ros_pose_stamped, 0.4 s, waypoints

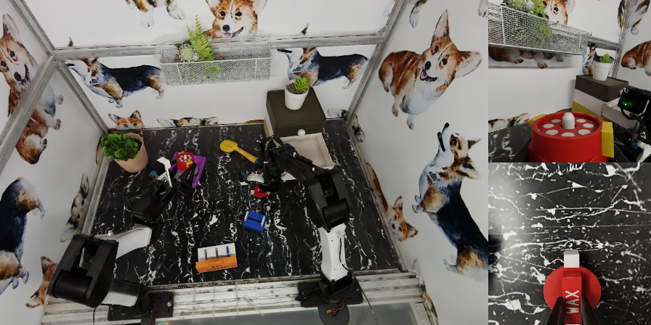R 382 -121 35, 0 26 -97, 100 -1 0, 15. L 379 140 247, 81 -56 19, -58 -80 11, 56. Camera -110 -26 954, 56 -3 -83, -6 -100 -1
right_pose: {position: {x: 0.3819, y: -0.1213, z: 0.0352}, orientation: {x: -0.706, y: -0.696, z: -0.092, w: 0.093}}
right_gripper: {position: 0.0153}
left_pose: {position: {x: 0.3793, y: 0.1398, z: 0.2470}, orientation: {x: 0.617, y: -0.154, z: 0.722, w: 0.272}}
left_gripper: {position: 0.0560}

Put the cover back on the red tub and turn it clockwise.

right_pose: {position: {x: 0.3742, y: -0.1224, z: 0.0647}, orientation: {x: -0.687, y: -0.715, z: -0.079, w: 0.100}}
right_gripper: {position: 0.0000}
left_gripper: {position: 0.0426}
